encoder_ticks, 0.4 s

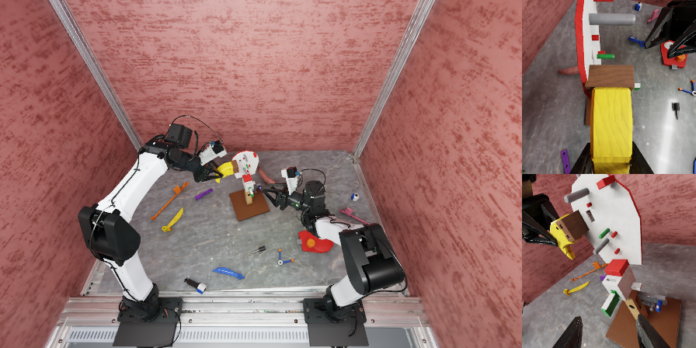R joints 14 89 37 44 -44 19, 366 -92 208, 52 84 -12, 75 -52 -40, 43. L joints -14 105 105 -60 36 45, 398 94 265, 24 -68 -70, -94 -34 1, 28. Camera -124 -60 889, 64 0 -77, 0 -100 0
2208,3060,2467,2548,1549,2270,43,1889,3241,3241,1370,2459,2557,28

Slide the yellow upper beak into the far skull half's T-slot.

2200,3029,2429,2547,1597,2313,52,1888,3245,3250,1363,2453,2559,43
